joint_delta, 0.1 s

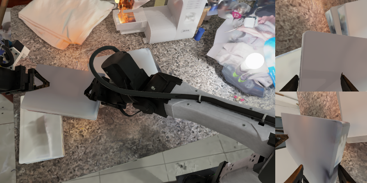R joints 43 97 73 -24 -8 63, 320 29 169, 39 58 -72, -12 -74 -66, 55. L joints -3 105 89 -60 33 4, 389 200 155, 18 -55 -82, -24 -83 50, 66. Camera 56 7 703, 43 -18 -89, -21 -97 9

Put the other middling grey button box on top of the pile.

R468479487489329402499 L441489499547548401499
